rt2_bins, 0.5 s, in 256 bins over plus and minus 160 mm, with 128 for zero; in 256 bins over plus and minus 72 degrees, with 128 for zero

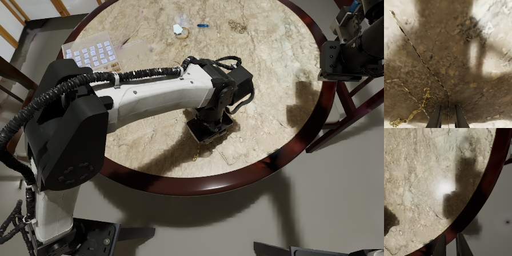R 399 -256 169, 31 4 -95, 1 -100 -4, 13. L 292 2 13, -1 1 -100, 62 -79 -1, 16. Camera 53 -7 549, 44 10 -89, 11 -99 -6

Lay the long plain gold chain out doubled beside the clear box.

0 128 128 128 128 128 128 221 127 129 128 128 129 128 255
